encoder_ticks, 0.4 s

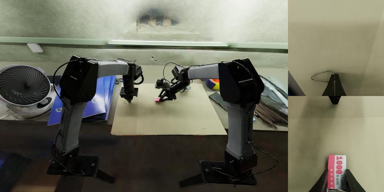R joints 20 127 88 -40 -43 -67, 380 -69 41, -9 69 -72, 100 6 -7, 31. L joints -29 129 100 -65 0 -28, 358 127 28, -6 3 -100, -3 -100 -3, 4. Camera -88 17 582, 66 3 -75, 4 -100 0
2278,3489,3053,1595,1563,1283,31,1715,3511,3185,1305,2050,1730,4

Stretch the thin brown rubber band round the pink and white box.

2297,3496,3151,1474,1372,1171,21,1748,3433,3174,1308,2166,1914,0
